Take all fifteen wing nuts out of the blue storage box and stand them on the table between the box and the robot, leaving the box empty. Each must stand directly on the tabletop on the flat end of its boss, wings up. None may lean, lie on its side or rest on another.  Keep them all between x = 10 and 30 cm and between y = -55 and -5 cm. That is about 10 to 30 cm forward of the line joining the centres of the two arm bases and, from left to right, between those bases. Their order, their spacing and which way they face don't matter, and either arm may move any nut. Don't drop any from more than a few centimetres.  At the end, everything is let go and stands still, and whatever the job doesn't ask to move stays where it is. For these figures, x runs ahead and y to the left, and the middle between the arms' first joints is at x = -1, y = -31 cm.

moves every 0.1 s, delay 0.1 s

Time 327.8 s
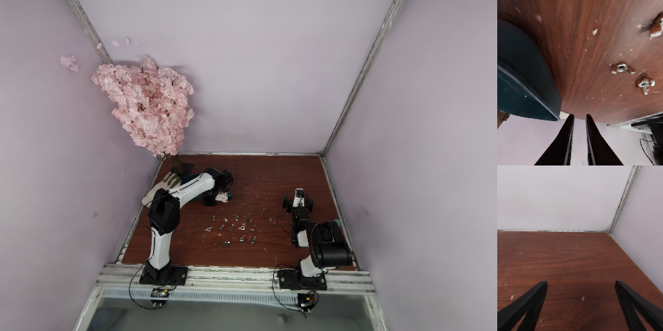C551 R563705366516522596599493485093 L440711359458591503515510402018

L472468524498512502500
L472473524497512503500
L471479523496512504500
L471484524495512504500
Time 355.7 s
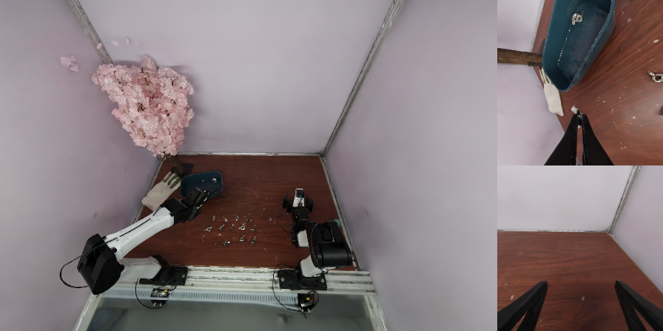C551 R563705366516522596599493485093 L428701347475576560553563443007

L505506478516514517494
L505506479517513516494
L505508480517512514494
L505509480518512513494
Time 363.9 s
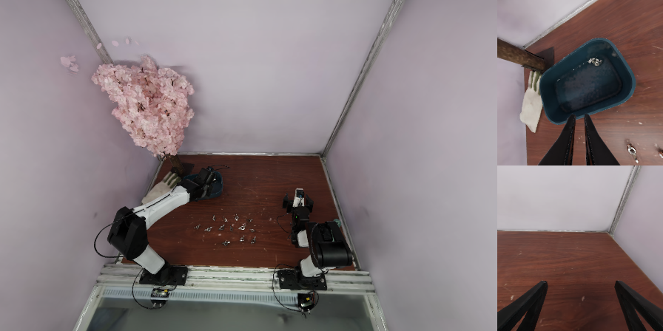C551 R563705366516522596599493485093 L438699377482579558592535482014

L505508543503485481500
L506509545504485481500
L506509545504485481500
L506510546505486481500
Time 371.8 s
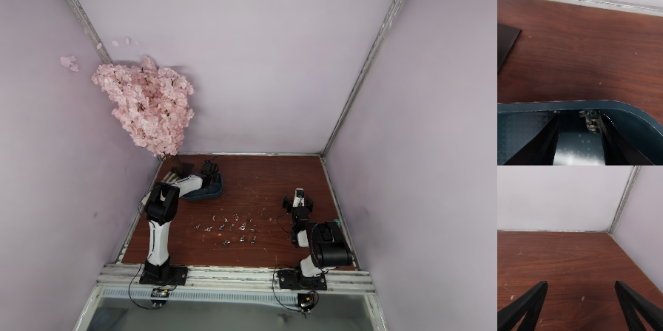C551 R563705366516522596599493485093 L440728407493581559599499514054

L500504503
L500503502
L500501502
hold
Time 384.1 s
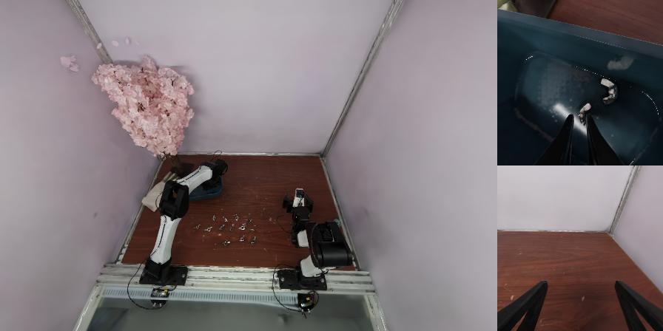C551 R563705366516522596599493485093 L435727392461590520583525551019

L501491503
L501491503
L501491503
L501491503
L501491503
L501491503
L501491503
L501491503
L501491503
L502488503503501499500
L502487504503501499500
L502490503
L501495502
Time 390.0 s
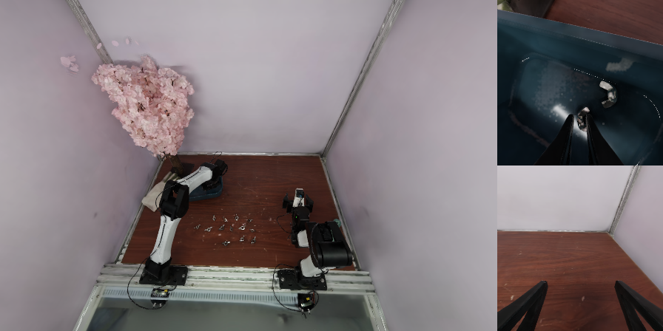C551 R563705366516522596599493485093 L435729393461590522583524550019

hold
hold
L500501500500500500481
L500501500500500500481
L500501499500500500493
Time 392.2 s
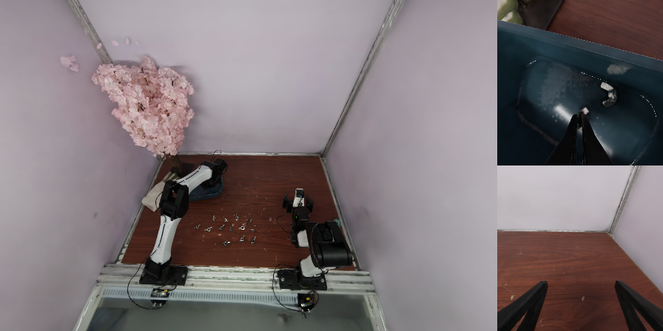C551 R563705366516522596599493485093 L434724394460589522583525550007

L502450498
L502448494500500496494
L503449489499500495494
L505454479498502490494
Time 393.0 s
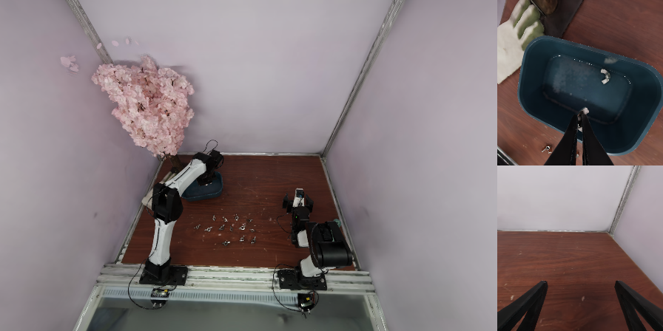C551 R563705366516522596599493485093 L435706384471594517587518547007

L518476467499506477494
L520478470501507476494
L521478470501507475494
L521479470502508474494
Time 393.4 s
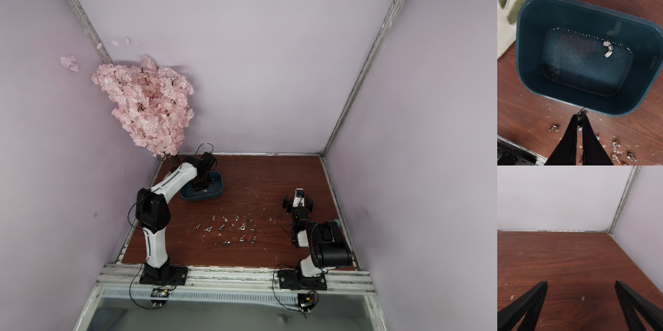C551 R563705366516522596599493485093 L437703371489599512591504542007

L522480471503508474494
L523483471504509474494
L523485471504509474494
L524487472505509474494
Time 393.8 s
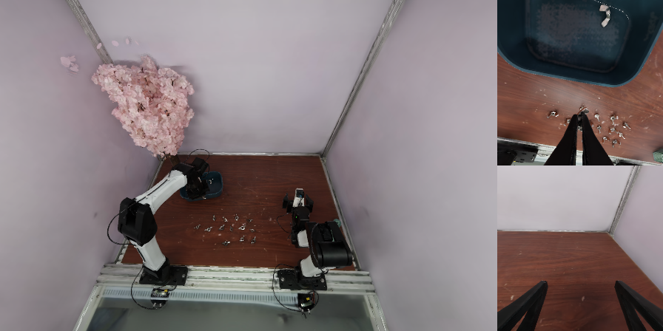C551 R563705366516522596599493485093 L440703360510599510592487537007

L524489473505509474494
L524491474506510474494
L524493476507510474494
L524495477507510475494
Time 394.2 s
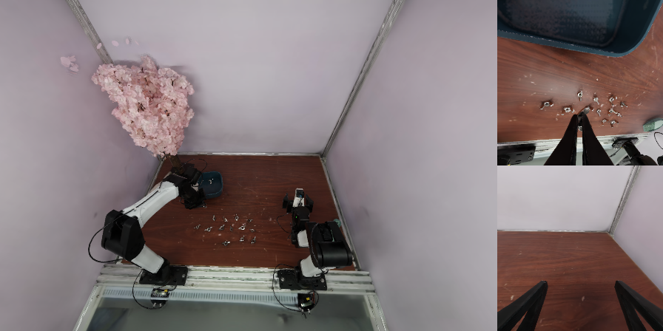C551 R563705366516522596599493485093 L442706348529595507590470531007

L524495478508510475494
L524496480508510475494
L523497481509510475494
L523498482509510476494
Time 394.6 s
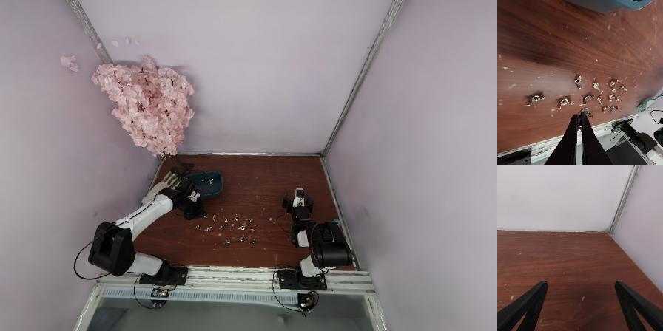C551 R563705366516522596599493485093 L444712337546589504585455526007

L523498483510510476494
L523499484510510476494
L522499484511510476494
L522499485511510476494
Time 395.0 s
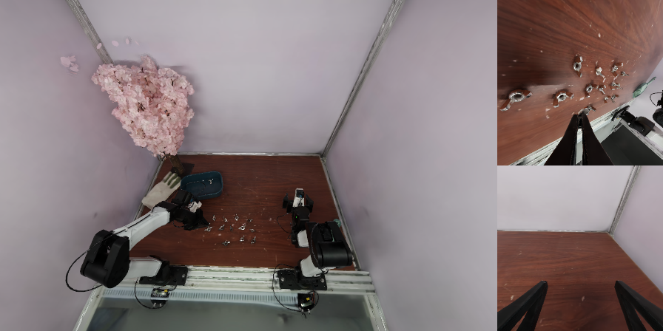C551 R563705366516522596599493485093 L447719327559580501579442520007

L522499486512510477494
L521499488512510477494
L521498489512510477494
L520497492512509478494
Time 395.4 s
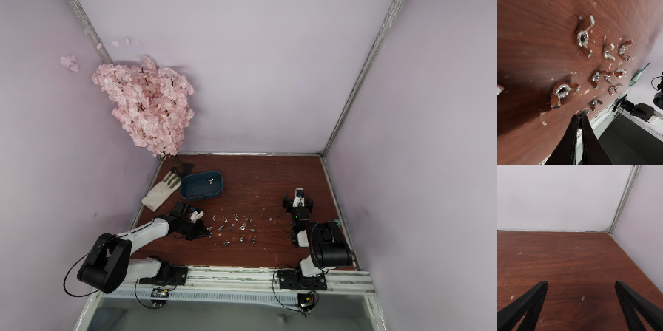C551 R563705366516522596599493485093 L449726318571571498570430514007

L519496495512508480494
L516492501511507483494
L515491504510506485494
L514491505510505487494
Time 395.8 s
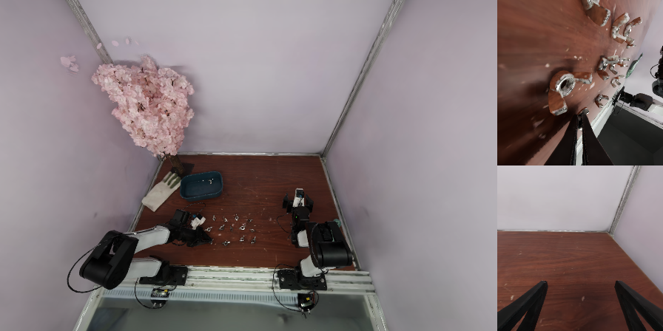C551 R563705366516522596599493485093 L451730315578563497563423509007

L512493503509505488494
L511493503507505489494
L509496503506504492494
L507499502505503494494
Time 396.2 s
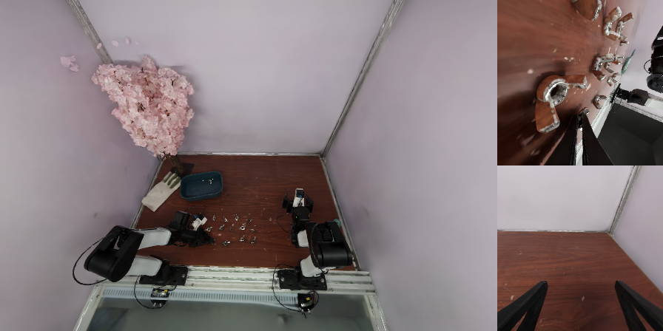C551 R563705366516522596599493485093 L453731315582557497557418504007

L505499502504502496494
L504501501503502497494
L503503500502502498494
L502503500
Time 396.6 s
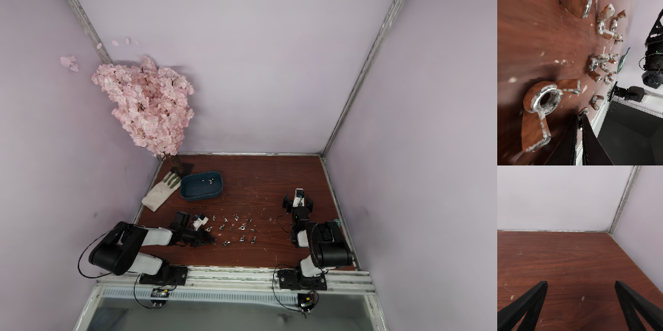C551 R563705366516522596599493485093 L455731315585553497553415502007

L501503500
L499503499
L499503499
L499503499
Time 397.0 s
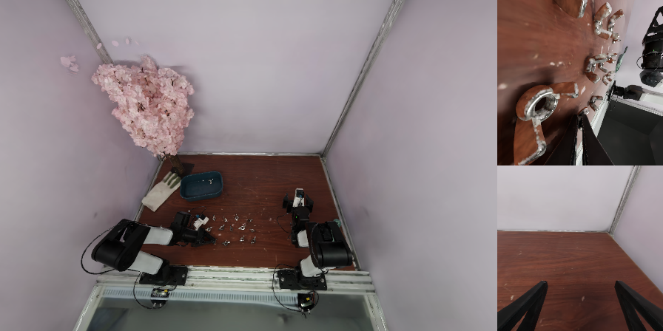C551 R563705366516522596599493485093 L455731315586552497552414501007

L499503499
L499503499
L499503499
L499503499
L499503499
L499503500500500502514
L499503500500499502508
L499502500500499502505
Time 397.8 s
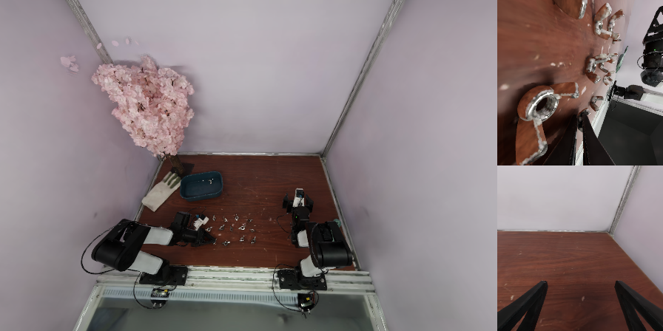C551 R563705366516522596599493485093 L455730315586551497551414499016

L498504500
L498503500
L498503500
L498503500
L498503500
L498503500
L492499500
L486495499
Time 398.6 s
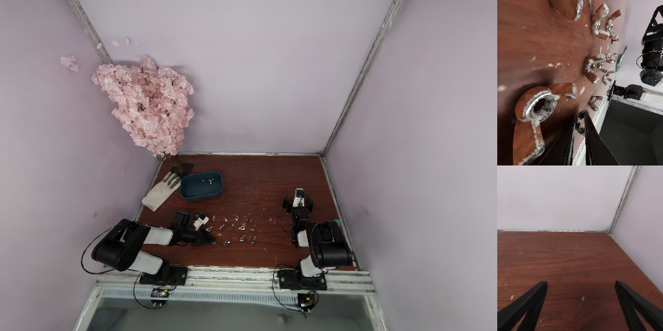C551 R563705366516522596599493485093 L455730315586552498552414499014

L481486499
L479478499
L485469505502502500500
L493461510504503498500
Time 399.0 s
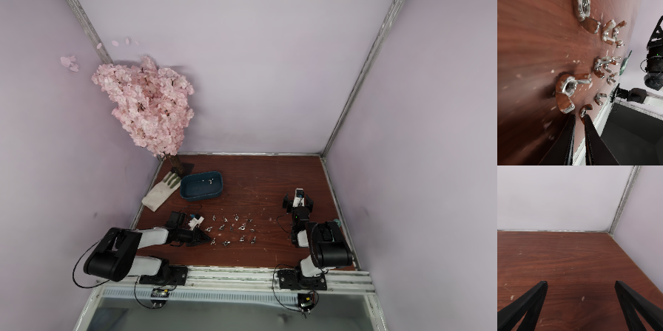C551 R563705366516522596599493485093 L447728316582558501558418502014

L498459517507503498500
L499461522508502498500
L498462526510501499500
L498463530511501499500
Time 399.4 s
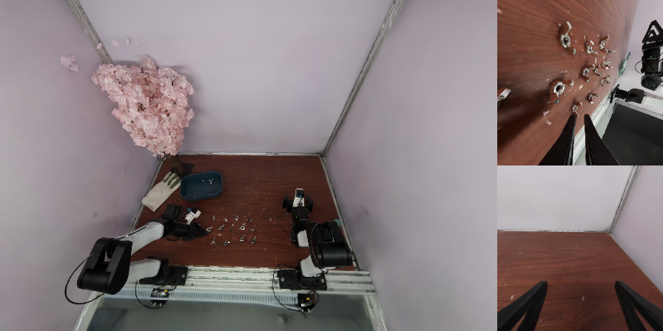C551 R563705366516522596599493485093 L445720322579561504561421497014

L498462533513500500500
L498462535514500500500
L498463535514500500500
L497463536514500500500
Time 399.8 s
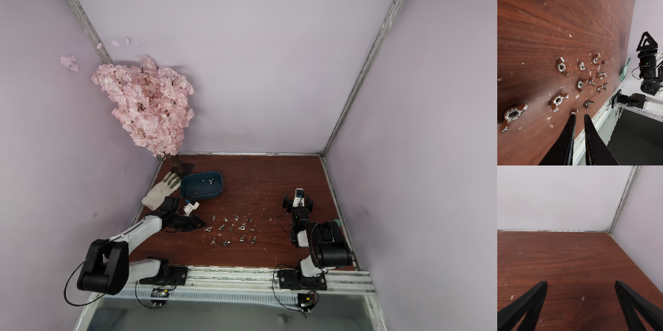C551 R563705366516522596599493485093 L444714331575565511566425490014

L497465538514500501500
L497467538514500501500
L497469539515499502500
L497469540515499502500
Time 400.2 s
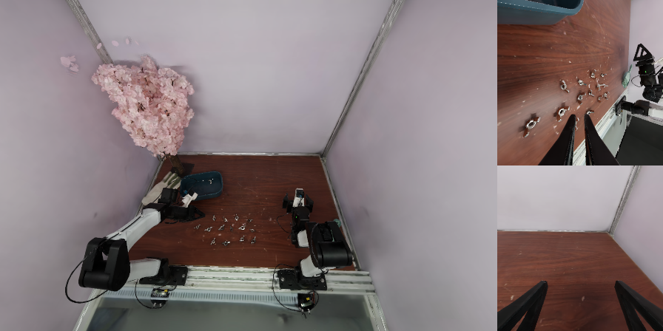C551 R563705366516522596599493485093 L442708341571568519570431484014

L496470543516499503500
L496470546517499503500
L496473547518500503500
L496474549519500503500
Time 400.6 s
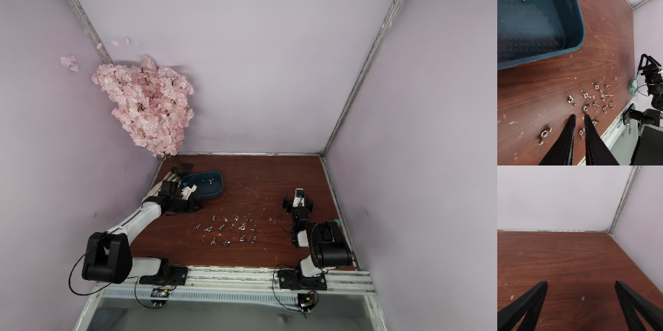C551 R563705366516522596599493485093 L439705351565572527576439480014

L496476551520499504500
L496477552520499504500
L496478552521499504500
L497479553521500504500
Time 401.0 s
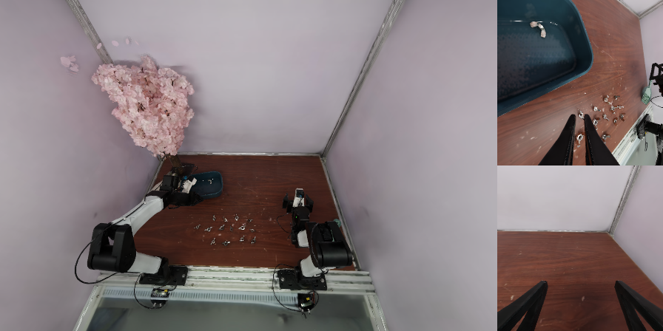C551 R563705366516522596599493485093 L437706362557574535582448476014

L497481553521500505500
L497482554521500505500
L498484554521500505500
L499484554521500505500
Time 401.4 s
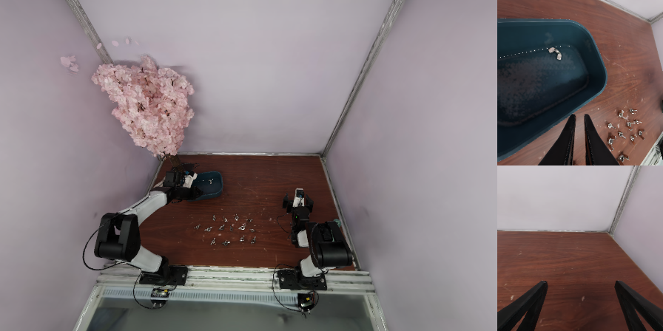C551 R563705366516522596599493485093 L434709373549575544587459474014

L499485554521500505500
L499485555521500505500
L501486554521500504500
L503486552520501504500
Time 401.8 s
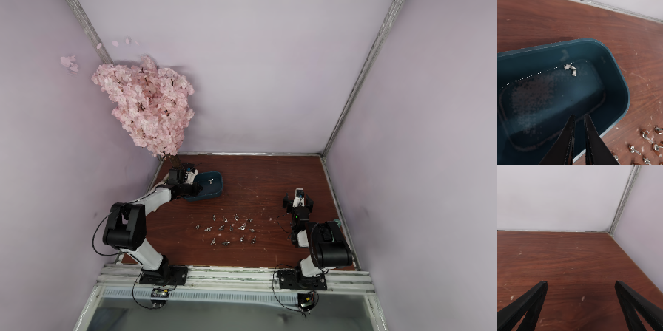C551 R563705366516522596599493485093 L430714384540576552592470474014

L506481542518502502500
L510482537516503500500
L513483533515503498500
L515486531514503497500
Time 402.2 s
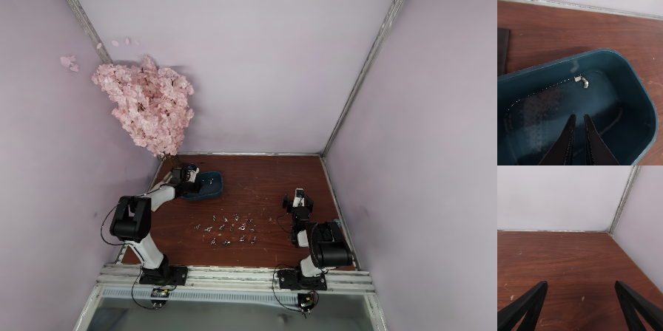C551 R563705366516522596599493485093 L429718391534575557594477474014

L516486528513504497500
L516483525512504496500
L516481523512504496500
L516481522512504495500
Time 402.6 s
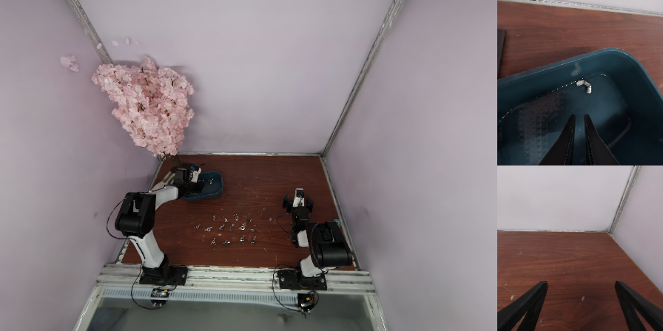C551 R563705366516522596599493485093 L430722393533574558594479474014

L516482521511504495500
L516484520510504495500
L516484519509504495500
L515481518509504494500
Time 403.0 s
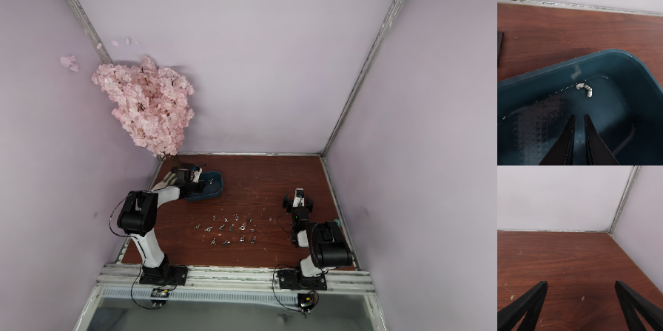C551 R563705366516522596599493485093 L431724395532574559594480473014

L515478518510504494500
L514475518510504494500
L514476517510504494500
L514477516509504494500
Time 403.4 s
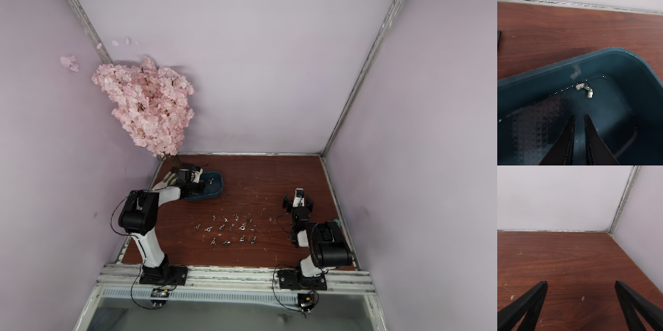C551 R563705366516522596599493485093 L431724395532573560594481473014

L514477516509504494500
L514477515509504494500
L514477516509504494500
L514477516509504494500
L514478515508504494500
L514478515508504494500
L514478515508504494500
L514478515509504494500
L514478515508504494500
L513479514508504494500
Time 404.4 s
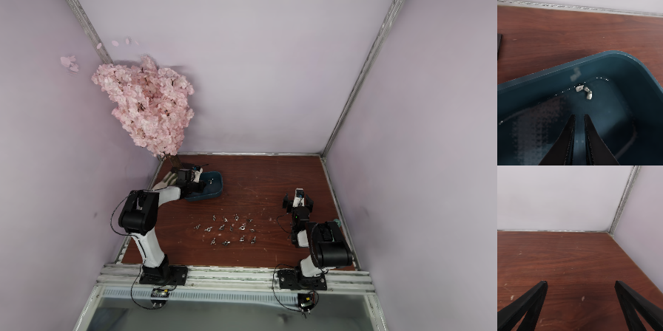C551 R563705366516522596599493485093 L432723396533572561594481472014

L512481512507503495500
L512483511506503495500
L512483510506503495500
L511483510506503495500
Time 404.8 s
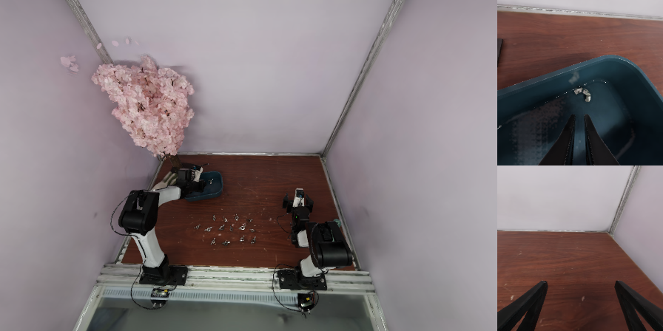C551 R563705366516522596599493485093 L432723396533572562594481472014

L510483510506503495500
L510483510506503495500
L510483511506503495500
L510483510506503495500
L510483510506503495500
L510483511506503495500
L510483510506503495500
L510483510506503495500
L510483510506503495500
L510483510506503495500
L510483511506503495500
L509485510505503495500
L507488507504502496500
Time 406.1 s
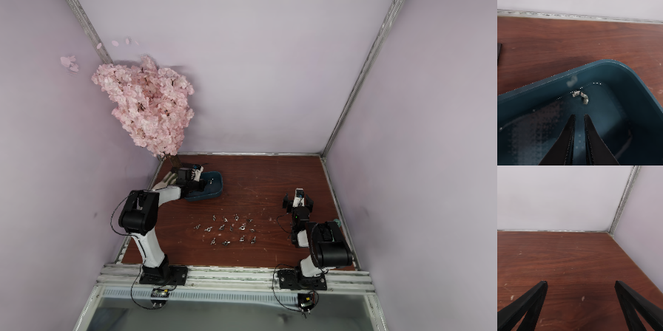C551 R563705366516522596599493485093 L433720398535569563593480470014

L505493504502501497500
L504495503
L504495502
L504495502
L504495502
L504495502
L504495502
L504495502
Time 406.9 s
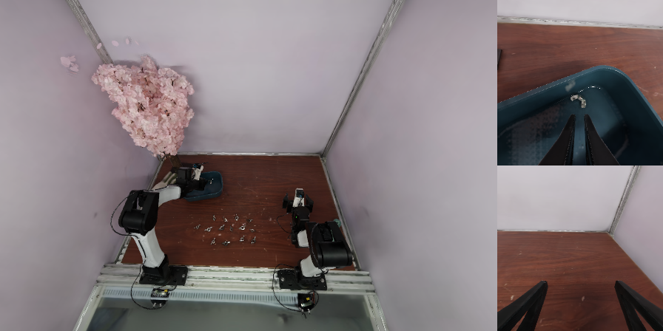C551 R563705366516522596599493485093 L434720398537568564593479469014

L503496502
L502496502
L500497502
L500498501
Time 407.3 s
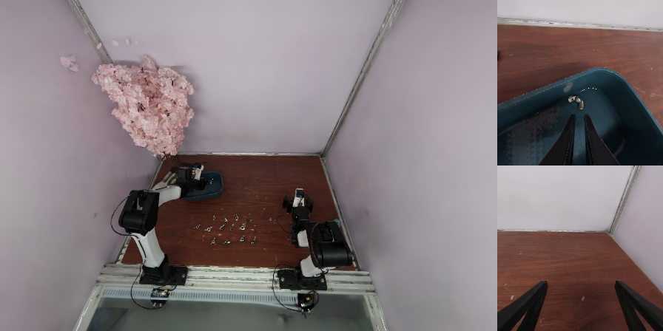C551 R563705366516522596599493485093 L435719399538567564592478469014

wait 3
L501501502500500502500
L503503503
L504505504500500504500
L503510503499499505500
L501512502498498506500
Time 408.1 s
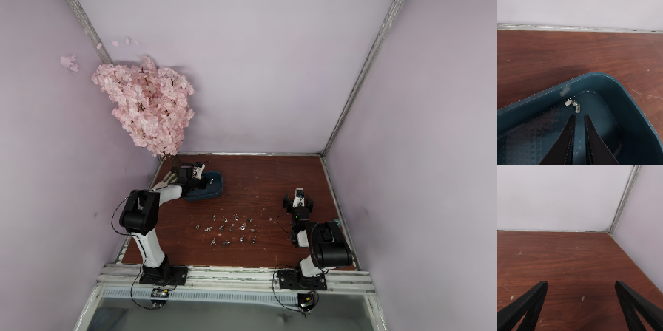C551 R563705366516522596599493485093 L437718400538567564592479467014

L500512502498498506500
L499512503499498506500
L498514503498498506500
L498516502498498505500
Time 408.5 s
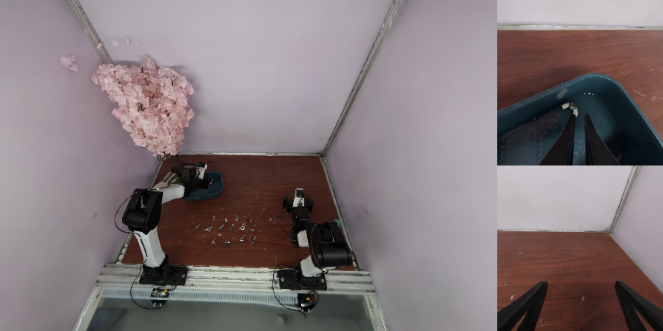C551 R563705366516522596599493485093 L439720401536568564593481468014

L497516502498498505500
L497514502499498504500
L497513503500498503500
L497512504500499503500
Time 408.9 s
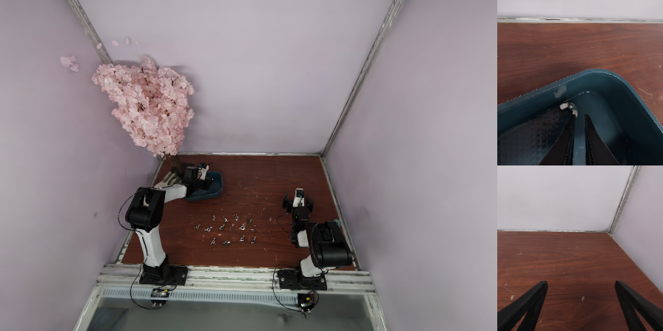C551 R563705366516522596599493485093 L440723401535569563593482468014

L496510503
L496507502
L496505502
L496504502
